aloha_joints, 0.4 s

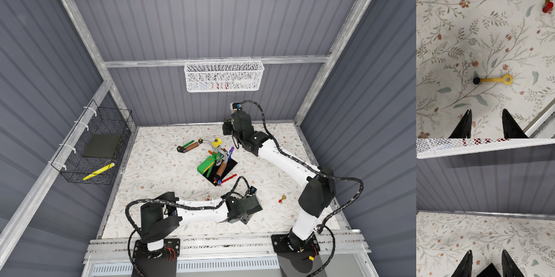R joints 36 104 95 -15 20 18, 479 -35 303, 90 22 -38, 17 -97 -14, 33. L joints -76 102 67 -29 -14 -32, 136 -86 71, 34 -35 -87, -67 -74 4, 35. Camera -118 74 898, 64 -1 -77, -3 -100 -1
[-1.335, 1.777, 1.166, -0.513, -0.244, -0.558, 0.38, 0.621, 1.822, 1.667, -0.268, 0.355, 0.306, 0.36]

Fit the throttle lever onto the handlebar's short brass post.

[-1.320, 1.811, 1.129, -0.440, -0.298, -0.549, 0.38, 0.621, 1.822, 1.667, -0.268, 0.355, 0.306, 0.36]
